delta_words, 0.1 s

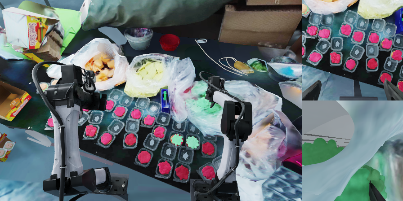R 412 903 617, 47 77 43, 81 -19 -55, 50. L -238 613 394, 4 88 47, 100 0 -8, 92. Camera 975, 0 83 55, 100 0 0

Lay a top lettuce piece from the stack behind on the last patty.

R left 1 up 10 near 2 tipleft 1 close 2 L right 0
